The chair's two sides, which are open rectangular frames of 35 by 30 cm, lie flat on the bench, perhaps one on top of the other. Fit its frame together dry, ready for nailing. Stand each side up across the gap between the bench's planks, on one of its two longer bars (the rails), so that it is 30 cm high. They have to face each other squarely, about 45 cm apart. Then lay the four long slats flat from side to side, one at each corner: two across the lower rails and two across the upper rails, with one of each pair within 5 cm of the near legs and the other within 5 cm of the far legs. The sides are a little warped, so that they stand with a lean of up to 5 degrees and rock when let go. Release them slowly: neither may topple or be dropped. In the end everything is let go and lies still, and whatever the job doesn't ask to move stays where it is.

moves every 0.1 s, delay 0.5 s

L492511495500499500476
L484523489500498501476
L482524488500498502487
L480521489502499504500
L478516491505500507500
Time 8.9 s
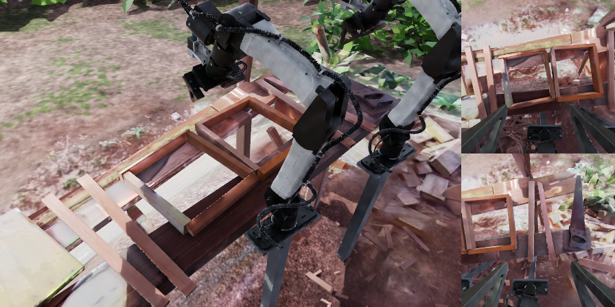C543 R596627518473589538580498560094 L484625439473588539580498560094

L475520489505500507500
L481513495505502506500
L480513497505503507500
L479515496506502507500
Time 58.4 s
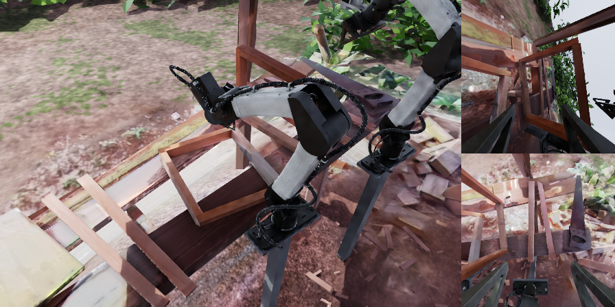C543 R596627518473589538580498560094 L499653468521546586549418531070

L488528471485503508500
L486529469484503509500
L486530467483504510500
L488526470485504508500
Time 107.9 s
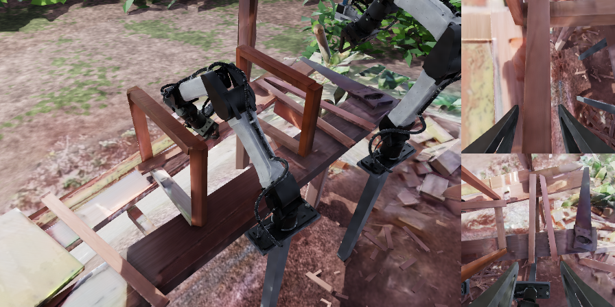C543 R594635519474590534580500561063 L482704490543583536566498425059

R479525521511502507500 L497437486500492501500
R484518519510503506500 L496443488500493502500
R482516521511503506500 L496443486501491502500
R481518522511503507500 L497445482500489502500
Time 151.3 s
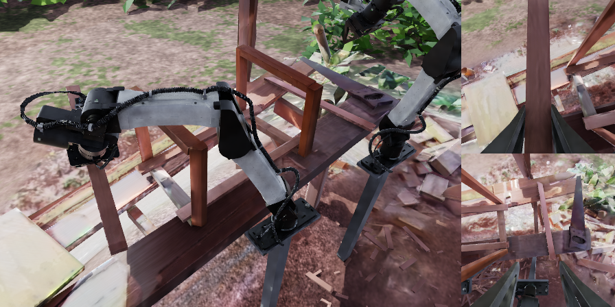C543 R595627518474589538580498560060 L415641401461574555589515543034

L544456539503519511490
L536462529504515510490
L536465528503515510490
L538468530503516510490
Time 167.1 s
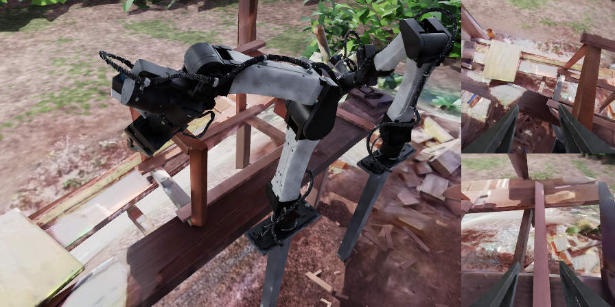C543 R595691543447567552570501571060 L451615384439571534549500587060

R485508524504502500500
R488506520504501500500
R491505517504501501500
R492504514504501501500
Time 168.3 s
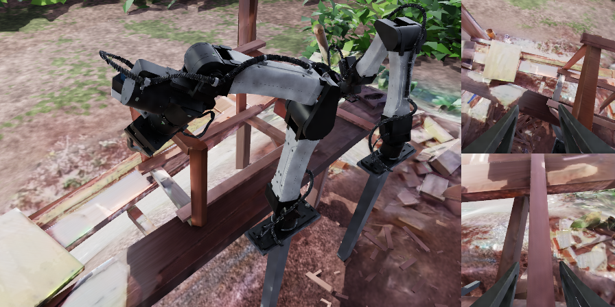C543 R589710550452574546571502571060 L451615384439571534549500587060

R492499505
R493499505
R494499505
R497497506
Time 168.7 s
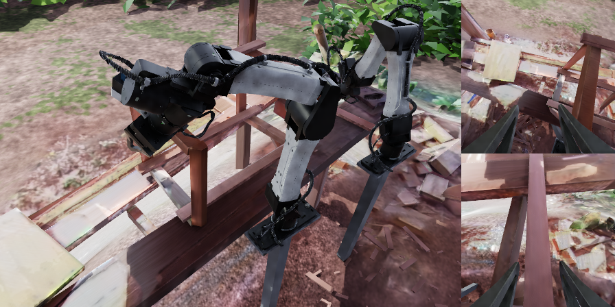C543 R589712551451573548571501571060 L451615384439571534549500587060

R498497506
R499497504
R499499502
hold
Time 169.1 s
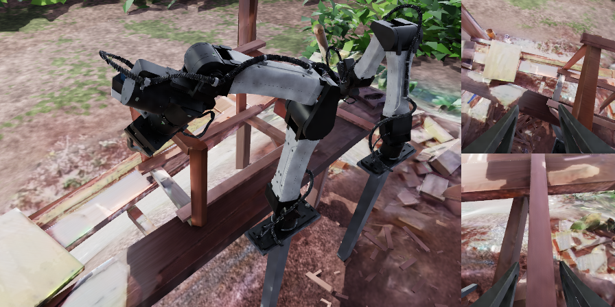C543 R588712551451573548571501571060 L451615384439571534549500587060

hold
hold
hold
R500500499500500500460
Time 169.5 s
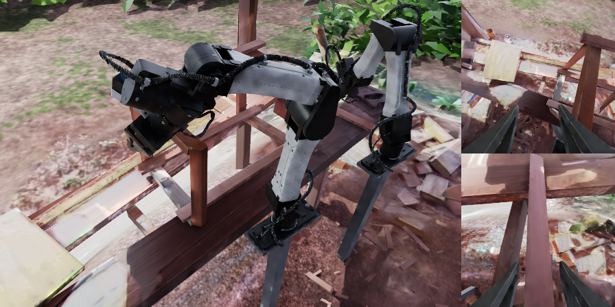C543 R587711552451572549571501570060 L451615384439571534549500587060

R500500499500500500460
R500501499500500500460
R500500499500500500465
R500500499500500500465
R500500499500500500465
hold
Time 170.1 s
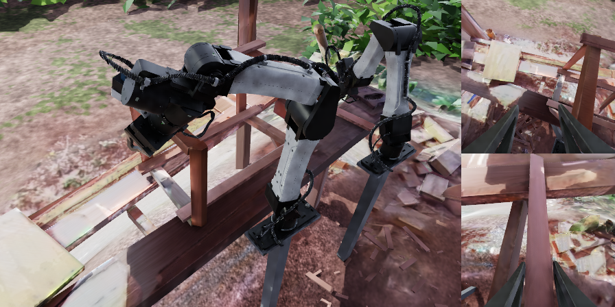C543 R587711552451572549571500570042 L451615385439571534549499587060

hold
R500489499
R500478499
R502460496500499501490
R502443494
R504428491503496503490
R505422486503494505490
R506423477502491506490
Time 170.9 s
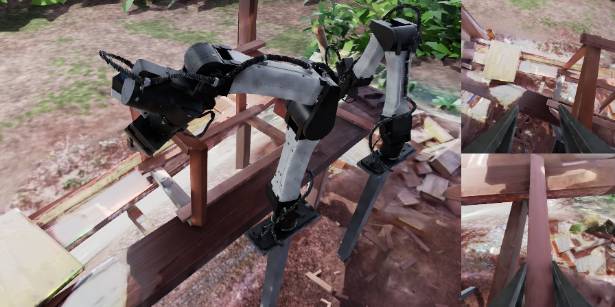C543 R587711552451572549571501570036 L451615385439571534549499587060

R507426470501490507490
R505427465501488508490
R502428461501486508490
R498427459502485509490
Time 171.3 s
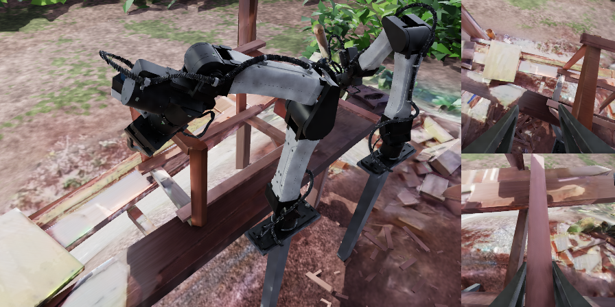C543 R587697551450571549571500571036 L451615385439571534549499587060

R496426457503484509490
R491427455503483509490
R488427454503483509490
R482430452502482509490
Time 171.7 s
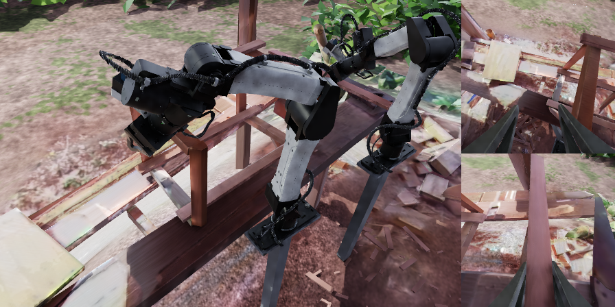C543 R590675545444567549567501575036 L451615385439571534549499587060

R478432449502481509490
R471438444502479507490
R464442439501476506490
R465453440501477503490
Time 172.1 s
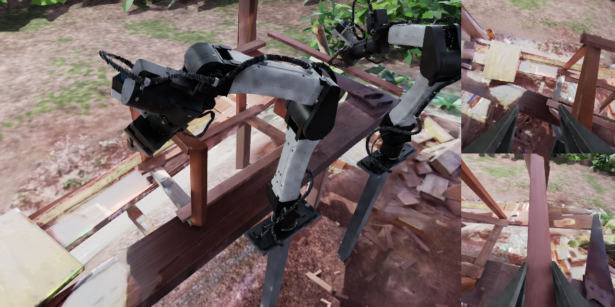C543 R589654536435561545558501582036 L451615385439571534549499587060

R469463445500479502490
R473471449500482501490
R484479461500487501490
R484479464501488500490
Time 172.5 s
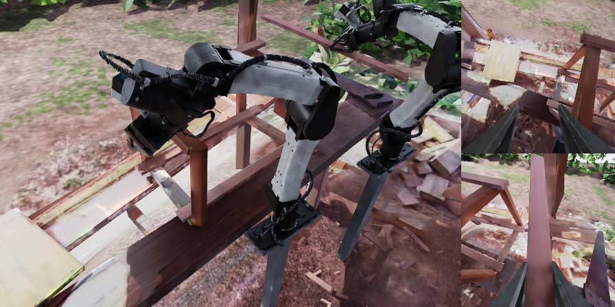C543 R582635526426556537545501589036 L451615385439571534549499587060

R482480463501487499490
R476478459502485498490
R484483469501489499490
R485489472499491497490
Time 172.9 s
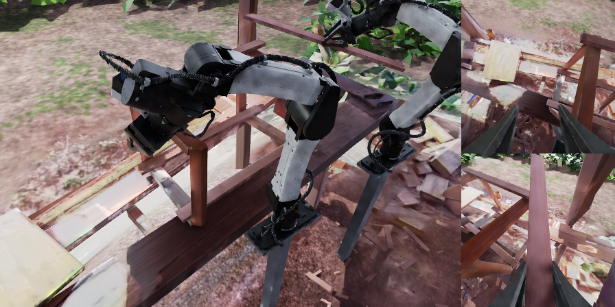C543 R571626514420555522528501596036 L451615385439571534549499587060

R484491471499490496490
R477488465499488496490
R485488473499491498490
R487489473500492497490
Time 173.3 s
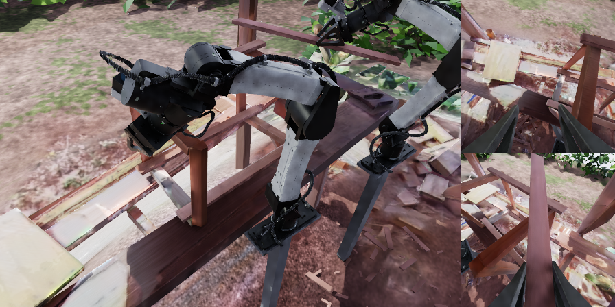C543 R562620502418556509510498599036 L451615385439571534549499587060

R485490471500491497490
R478489465500488496490
R486490473499491497490
R487492475500492497490
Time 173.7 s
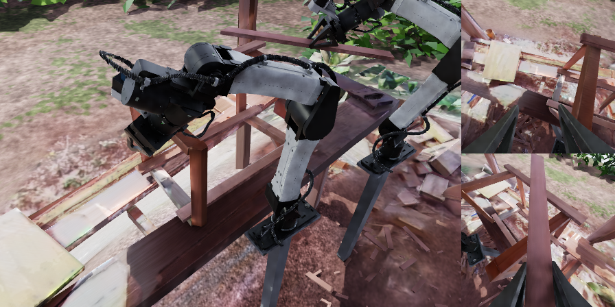C543 R554618493419559499497498600036 L451615385439571534549499587060

R486492472500492497490
R480491465500489497490
R486491474500492498490
R487493476500493498490
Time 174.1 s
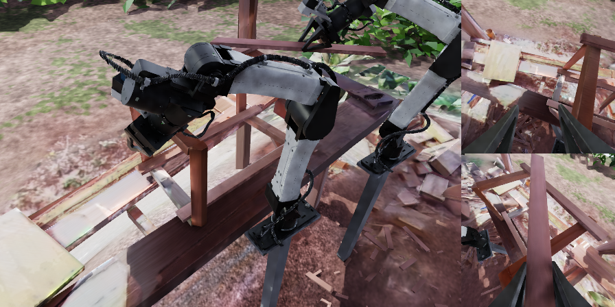C543 R546616483422562489484498599036 L451615385439571534549499587060

R486494474500492497490
R480493466500489497490
R486494474500491498490
R488496476500492497490
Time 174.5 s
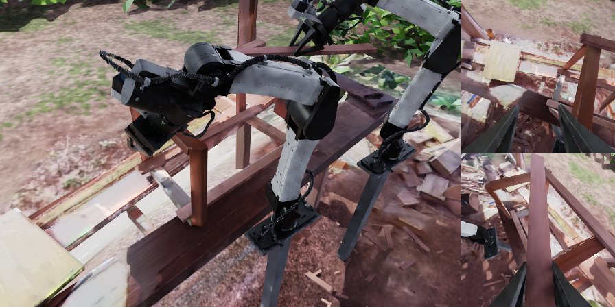C543 R540615475425564482475498597036 L451615385439571534549499587060

R487496474500492497490
R483495469501490498490
R482500465500489498490
R482503467500489497490
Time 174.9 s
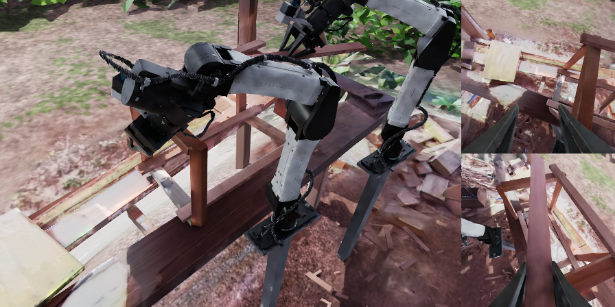C543 R532615466430566474464498593036 L451615385439571534549499587060

R486502474500491498490
R487502476500492499490
R490503479500493499490
R491502481500493500490
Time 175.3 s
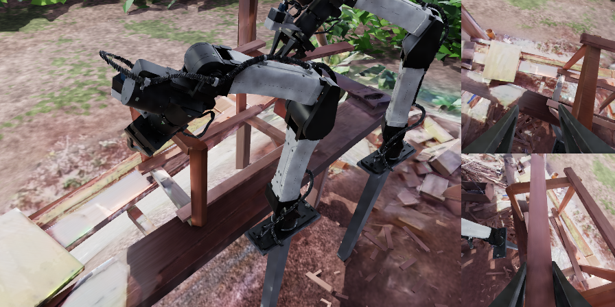C543 R525615457434568468455498589036 L451615385439571534549499587060

R493500485500494500490
R495500488500495500490
R496498490500495501490
R498498490500495501490
